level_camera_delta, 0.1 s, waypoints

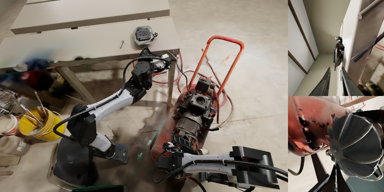R 149 839 139, 32 80 51, 36 -60 72, 0. L -38 518 550, 3 -7 100, 4 100 7, 24. Camera 1343, -8 87 49, 100 9 0

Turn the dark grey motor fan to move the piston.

R515511513513500493500 L500500500499501501501
